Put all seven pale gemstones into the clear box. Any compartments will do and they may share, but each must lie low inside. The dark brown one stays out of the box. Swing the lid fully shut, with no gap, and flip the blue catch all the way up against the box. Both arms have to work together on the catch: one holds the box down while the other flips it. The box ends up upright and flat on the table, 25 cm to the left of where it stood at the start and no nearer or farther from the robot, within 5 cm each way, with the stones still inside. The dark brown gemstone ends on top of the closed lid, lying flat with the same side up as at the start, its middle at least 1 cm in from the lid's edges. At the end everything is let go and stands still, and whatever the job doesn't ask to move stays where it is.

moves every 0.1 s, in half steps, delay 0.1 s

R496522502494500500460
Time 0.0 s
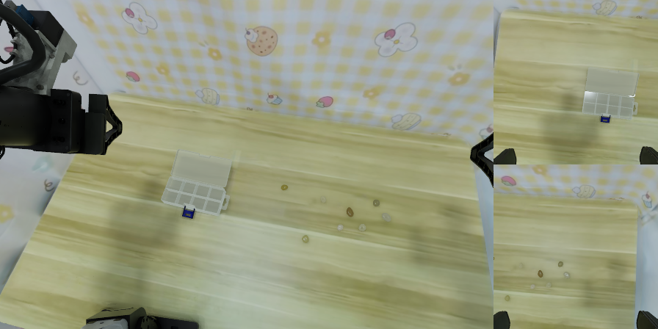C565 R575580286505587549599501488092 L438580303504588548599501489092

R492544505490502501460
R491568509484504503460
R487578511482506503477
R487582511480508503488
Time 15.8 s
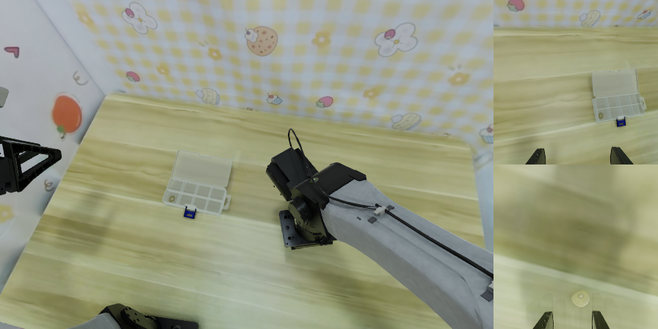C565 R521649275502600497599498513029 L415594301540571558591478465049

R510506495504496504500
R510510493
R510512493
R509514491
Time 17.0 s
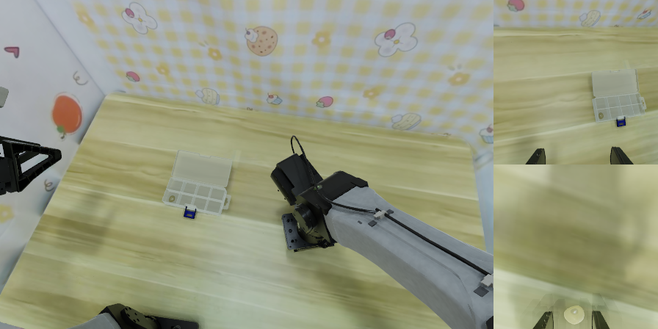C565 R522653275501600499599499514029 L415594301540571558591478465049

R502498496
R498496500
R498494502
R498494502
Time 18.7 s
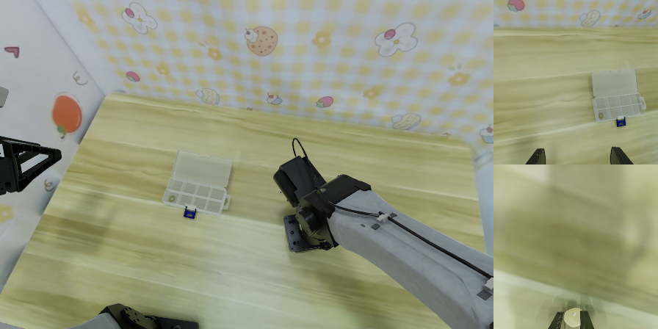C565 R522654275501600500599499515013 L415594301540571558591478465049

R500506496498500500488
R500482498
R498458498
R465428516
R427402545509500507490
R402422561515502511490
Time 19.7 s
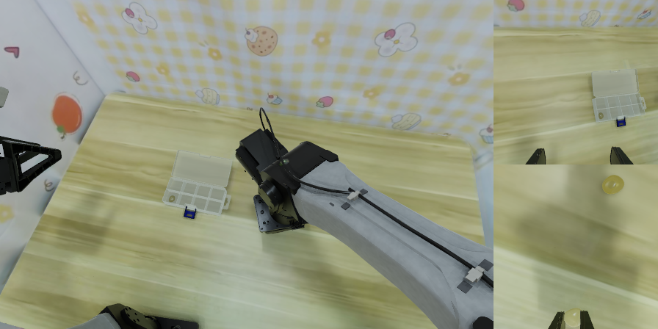C565 R507642283498600502599501517013 L415594301540571558591478465049

R426492531502506504490
R412494536502506504490
R431498525500506502490
R431498525502506502490
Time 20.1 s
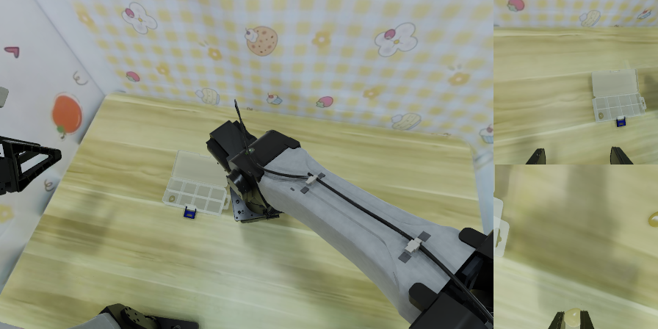C565 R496642288496600504599503517013 L415594301540571558591478465049

R428496527502506504490
R414496534504506504490
R433498524
R431500525
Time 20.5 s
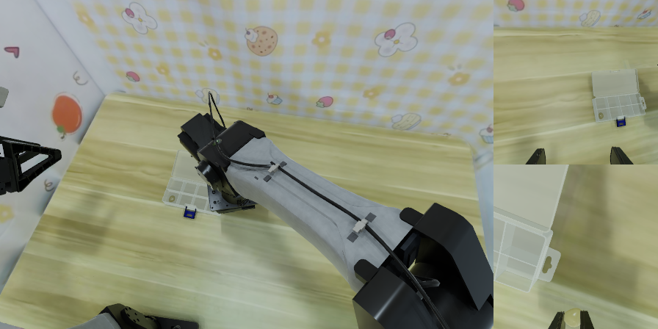C565 R484642293494600505599505516013 L415594301540571558591478465049

R428498529502506502490
R414500536504504504490
R431500525
R433504524502504502490
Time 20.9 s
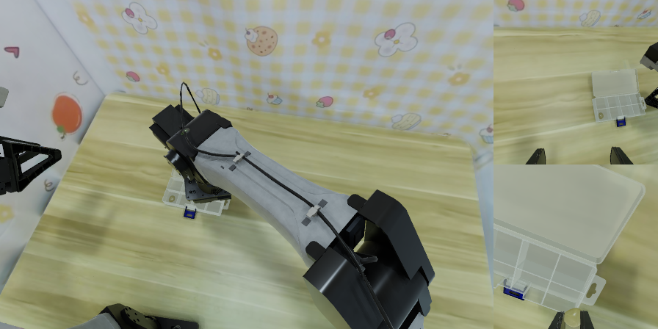C565 R473642298492599507599507515013 L415594301540571558591478465049

R435504524
R433504524504504504490
R443508518
R453506511
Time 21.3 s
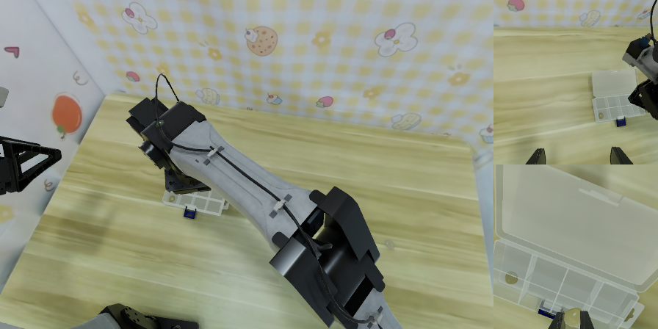C565 R463642302490599508598508515013 L415594301540571558591478465049

R468504508
R476514506
R484520501
R484522501
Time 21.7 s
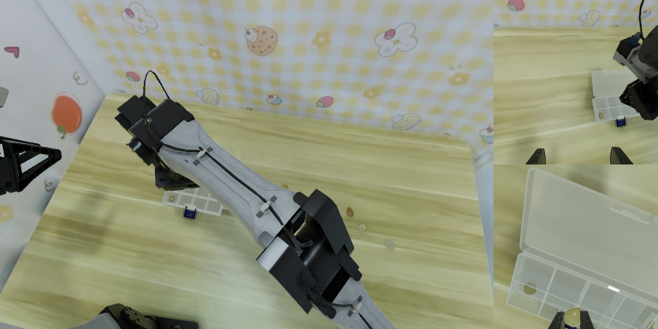C565 R459642304490599509598509515013 L415594301540571558591478465049

R486524499
R486524499
R486524497
R486520497
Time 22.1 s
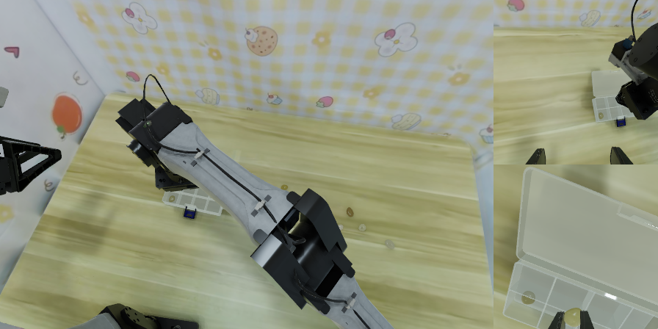C565 R458645305490599508599509515013 L415594301540571558591478465049

R486516499
R488510499
R488506499
R490506499
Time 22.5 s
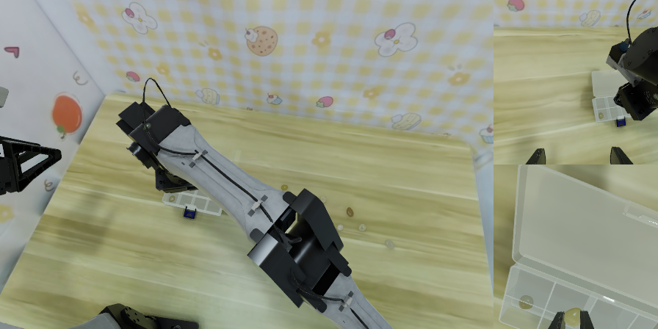C565 R458647305491599507599508515013 L415594301540571558591478465049

R490506499
R490506499
R490506501
R496504500
hold
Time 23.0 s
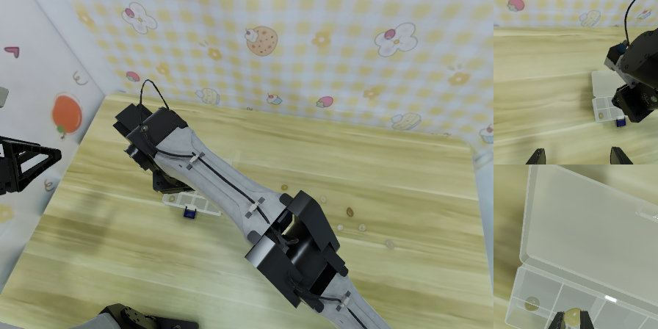C565 R456647304490599508599509514013 L415594301540571558591478465049

R504500502
hold
hold
hold
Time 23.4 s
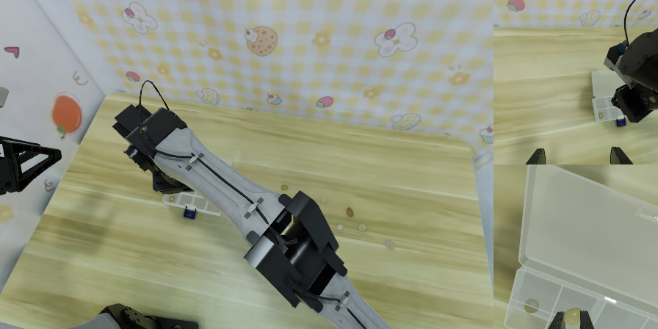C565 R456648304491599508599508514013 L415594301540571558591478465049

R502498500500500500515
R502496500500500500515
R502478500500500500512
R502460500
R516464501
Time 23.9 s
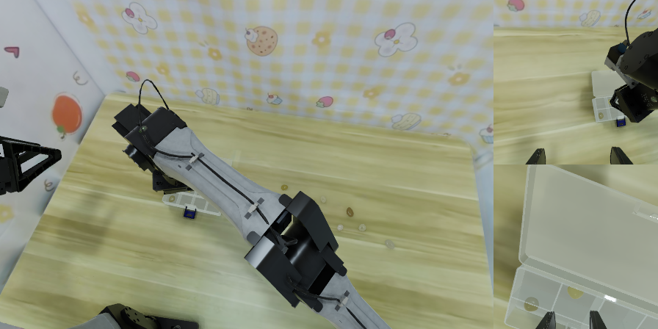C565 R456646304491599508599507514026 L415594301540571558591478465049

R532482502
R566488494498500498500
R584462496500498500500
R590448504
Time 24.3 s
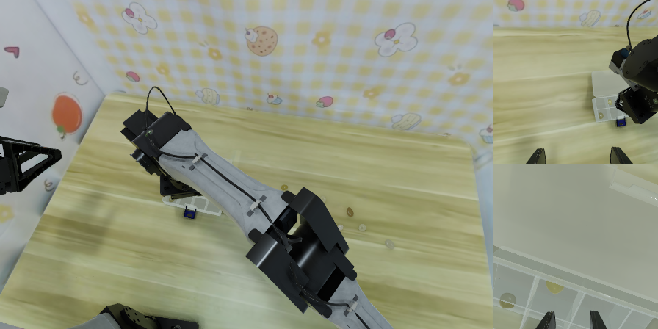C565 R462649302495600505599504513026 L415594301540571558591478465049

R588452504504496504500
R588460498502494502500
R586466494500494502500
R586468496502494504500
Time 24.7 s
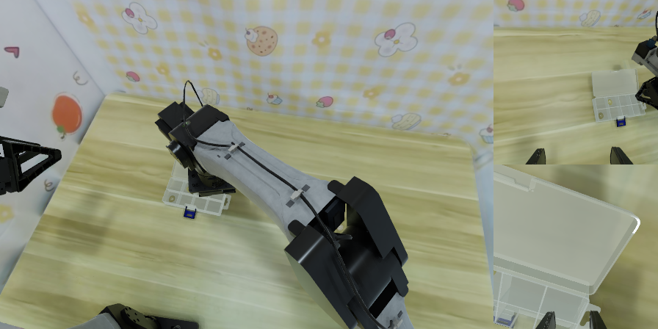C565 R477647301497600504599503511026 L415594301540571558591478465049

R588466496502492504500
R586466494502492504500
R584468494502492504500
R584470492502492504500
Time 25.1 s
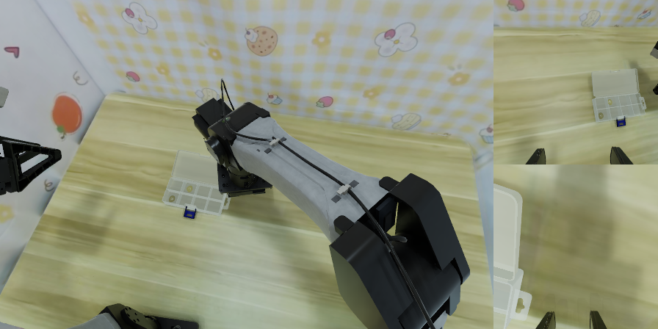C565 R492646300499600502599501511026 L415594301540571558591478465049

R584472492502492504500
R586474492502492504500
R586474494502490504500
R584476492502490504500
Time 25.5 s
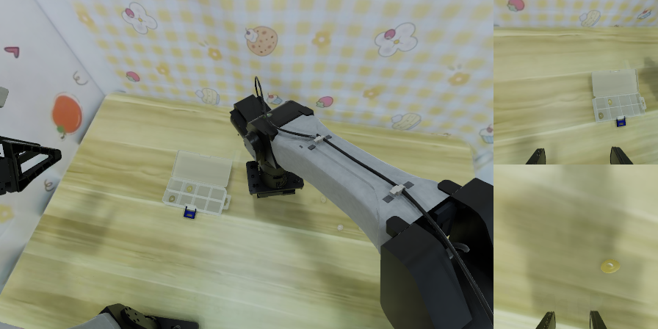C565 R507645299500600500599500510026 L415594301540571558591478465049

R584478492502490504500
R584480492502490502500
R584480492502490502500
R572498493502490502500
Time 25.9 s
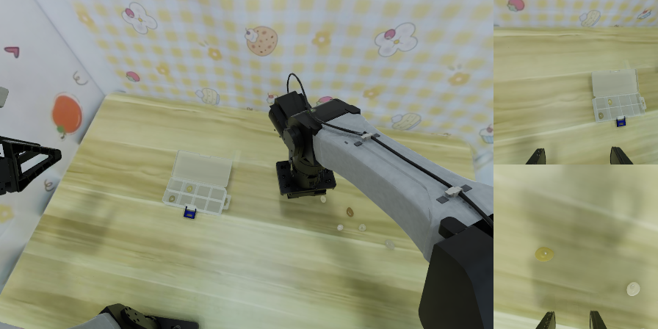C565 R521644298501600498599499511026 L415594301540571558591478465049

R560510494504490502500
R547516491502490502500
R539512489502492502500
R532506496504492502500
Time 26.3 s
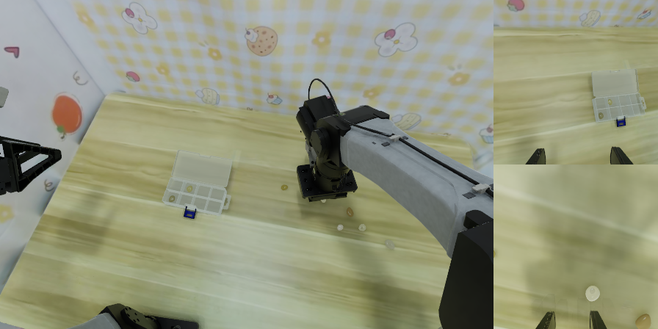C565 R531649297502600497599499512026 L415594301540571558591478465049

R520496497506494504500
R512496497506494504500
R508498497504494504500
R506500498504496504500
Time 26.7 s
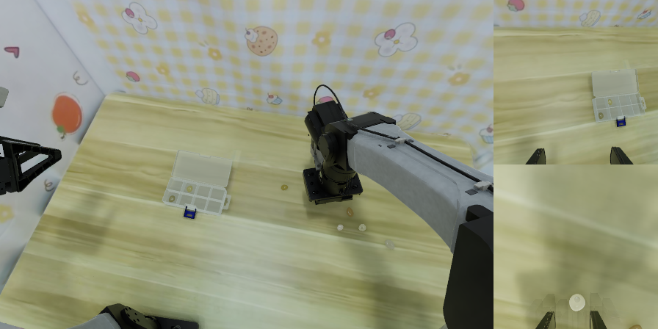C565 R533651297502600497599499513026 L415594301540571558591478465049

R506504498504496504500
R508508495
R508510495
R508506495
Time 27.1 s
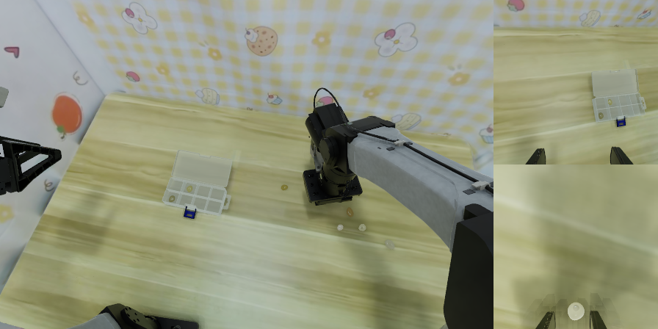C565 R534653297501600498599499514026 L415594301540571558591478465049

R506502494
R506500494
R506500494
R506500494
R506500494
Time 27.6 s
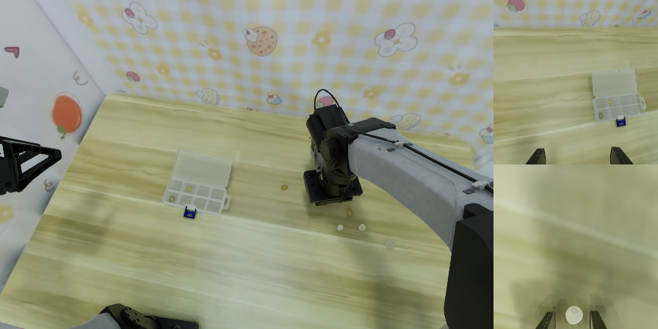C565 R534654297501600499599499514026 L415594301540571558591478465049

R504496496
R498494500
R498494500
R498494500
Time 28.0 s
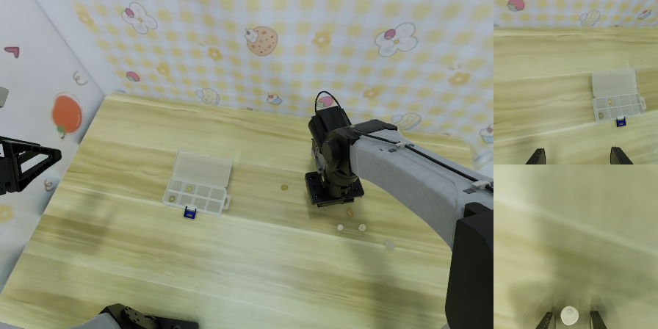C565 R535654297501600498599499515026 L415594301540571558591478465049

R498494500
R498494502
R498494502
R498496502
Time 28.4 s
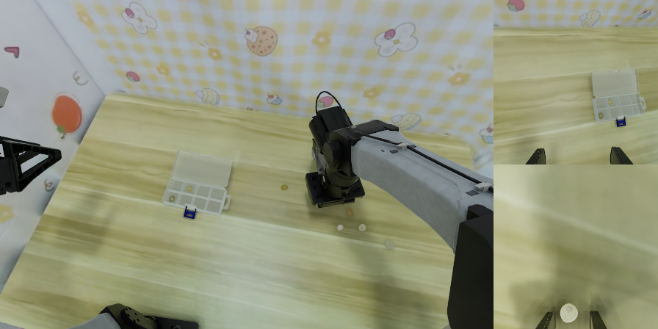C565 R535654296501600498599499515026 L415594301540571558591478465049

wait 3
R498504502
R498510502
R498510502
R500510498
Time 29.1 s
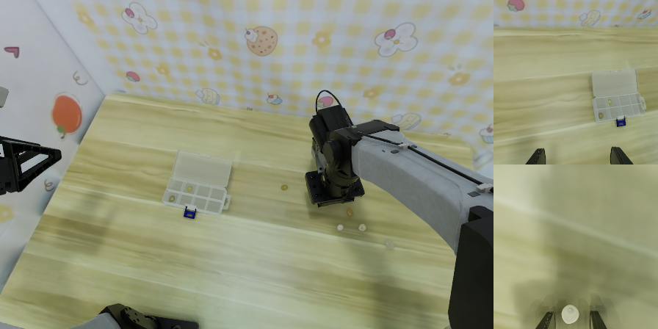C565 R535654297500600500599500515026 L415594301540571558591478465049

R502510494498500498474
R502510494498500498474
R502508494498500498491
R502508494496500498490
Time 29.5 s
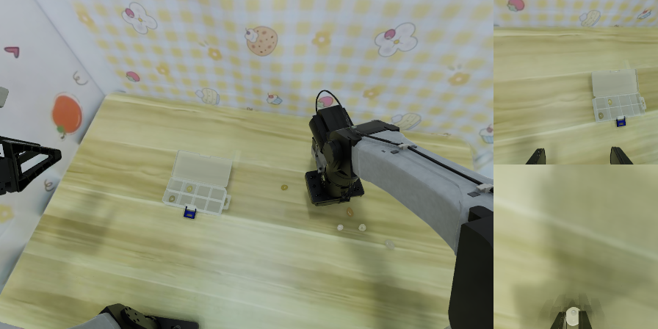C565 R534654297500600500599500515011 L415594301540571558591478465049

R502508494496500498490
R500486494
R500464494
R468434500
R433404518508500503490
R406416530516502505490
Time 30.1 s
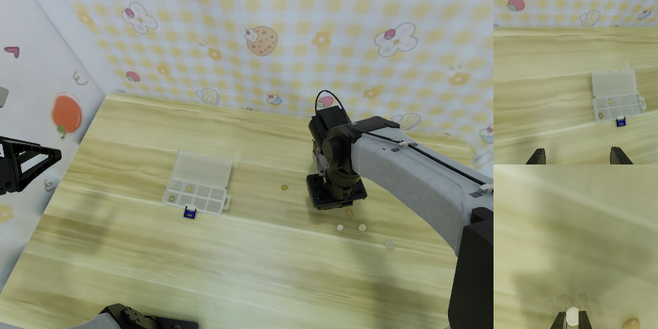C565 R534650294502600493599499516011 L415594301540571558591478465049

R399444525514506505490
R405468514510508505490
R433482510504510504490
R432494508502510502490
